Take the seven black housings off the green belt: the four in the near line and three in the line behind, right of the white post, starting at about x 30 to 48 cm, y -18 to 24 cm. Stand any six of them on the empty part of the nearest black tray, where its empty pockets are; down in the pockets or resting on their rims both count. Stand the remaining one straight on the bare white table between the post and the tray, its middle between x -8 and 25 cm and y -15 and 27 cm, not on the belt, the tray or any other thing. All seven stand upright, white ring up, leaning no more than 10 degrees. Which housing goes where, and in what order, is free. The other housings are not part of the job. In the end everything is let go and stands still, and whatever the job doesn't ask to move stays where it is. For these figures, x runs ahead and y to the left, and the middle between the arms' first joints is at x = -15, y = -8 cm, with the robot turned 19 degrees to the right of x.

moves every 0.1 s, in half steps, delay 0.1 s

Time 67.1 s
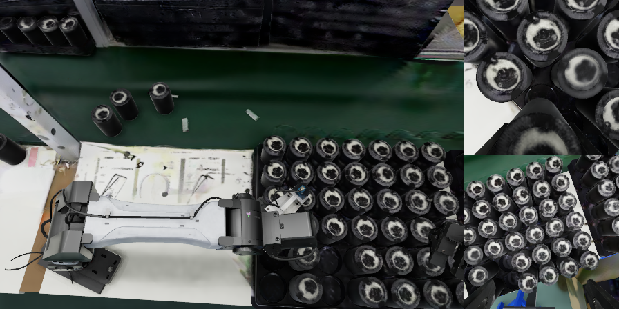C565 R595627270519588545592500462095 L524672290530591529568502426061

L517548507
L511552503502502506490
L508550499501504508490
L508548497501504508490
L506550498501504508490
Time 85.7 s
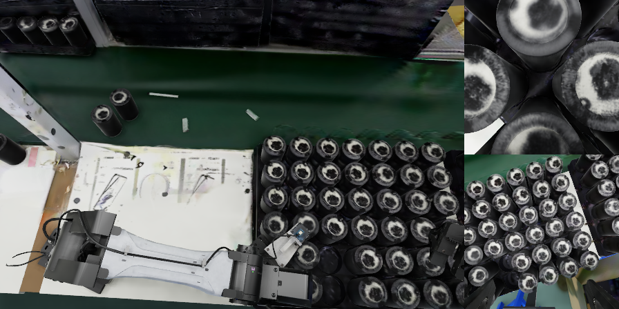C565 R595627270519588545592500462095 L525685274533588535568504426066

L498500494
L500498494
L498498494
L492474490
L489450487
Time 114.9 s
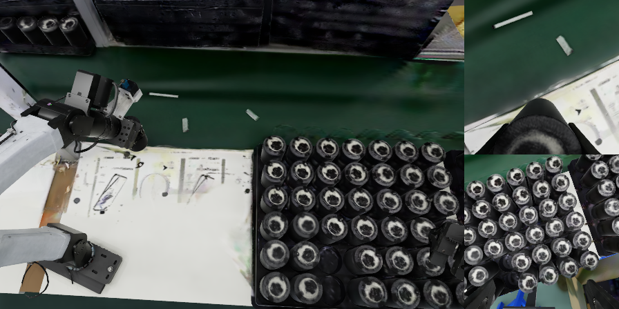C565 R595627270519588545592500462095 L435672349519590540588503452060

L539478422504530494490
L539480422504530494490
L539480420504528494490
L539482420503528495490
L539482420503526495490
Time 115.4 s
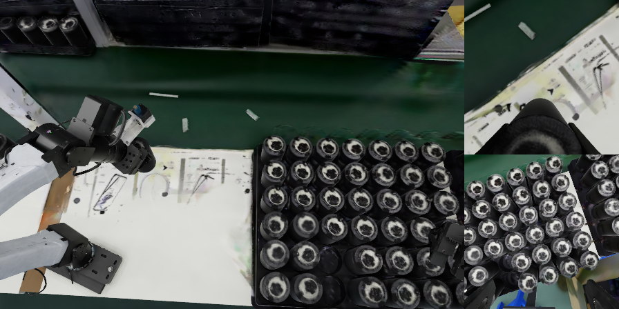C565 R595627270519588545592500462095 L443671333527589536577502436060

L536484423503522495490
L531486422503518495490
L530486425503516495490
L528486425503512495490
L529488427503510495490
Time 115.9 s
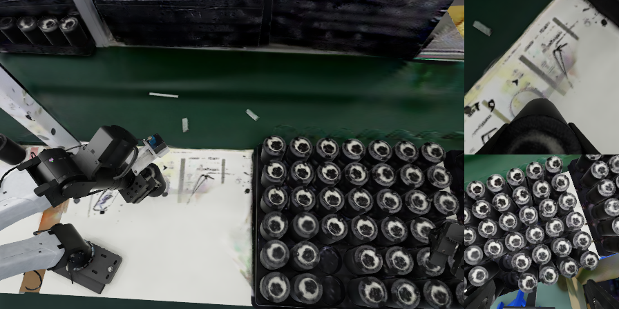C565 R595627270519588545592500462095 L452672316534589530562502422060

L528492432501506496490
L515490457
L513496468503494495490
L510500473503492495490
L513504470504494494490
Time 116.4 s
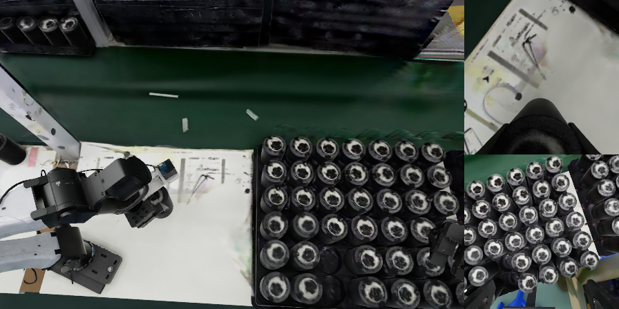C565 R595627270519588545592500462095 L457674304535590526556502417060

L515496480503494491490
L513496496504492488490
L515494501504492488490
L516496503504494488490
L518494503504496488490
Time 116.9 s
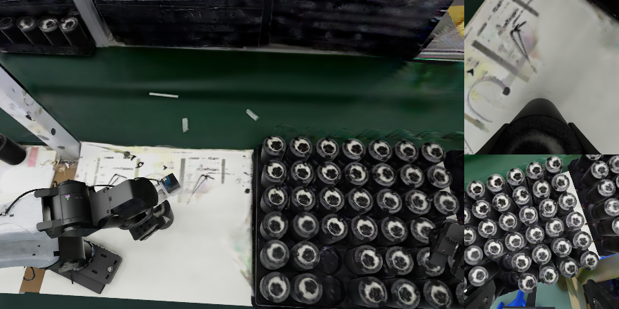C565 R595627270519588545592500462095 L457678299533591526556503417060

L516494503504496488490
L515496501505496490490
L515496501505496490490
L516492503505496490490
L515486508504496488490
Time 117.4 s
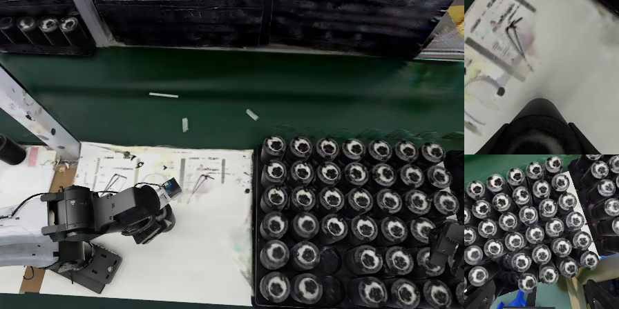C565 R595627270519588545592500462095 L458681297534590526556503417060

L515482508504498488490
L513480508503498491490
L513480506503498491490
L513480506503498491490
L513480506503498491490
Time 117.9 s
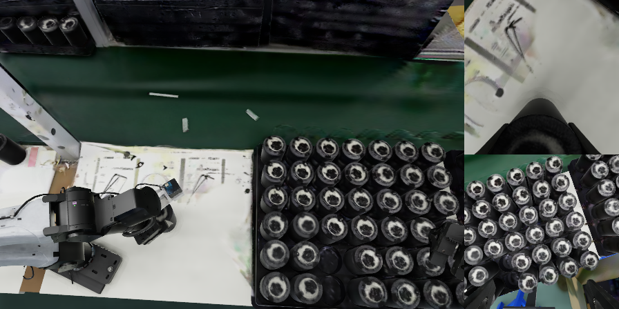C565 R595627270519588545592500462095 L458682297535590527557503418060

L510482505504498492490
L508484504502500493490
L506488504
L505490503
L504492501
